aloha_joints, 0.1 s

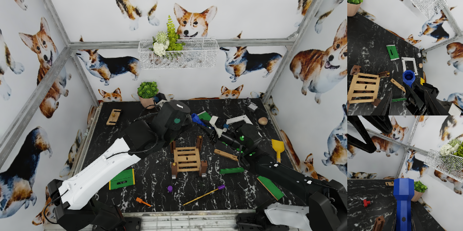R joints 26 70 38 38 -30 -16, 312 -55 312, 55 83 8, 77 -55 32, 18. L joints -55 83 101 -52 -25 -66, 279 18 391, 77 -39 -51, 5 -75 65, 45. Camera -130 61 891, 64 -1 -76, -3 -100 -1
[-0.959, 1.449, 1.760, -0.900, -0.429, -1.144, 0.48, 0.458, 1.222, 0.664, 0.665, -0.515, -0.275, 0.19]

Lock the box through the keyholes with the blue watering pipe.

[-0.970, 1.459, 1.757, -0.929, -0.502, -1.186, 0.48, 0.427, 1.362, 0.705, 0.948, -0.706, -0.277, 0.00]
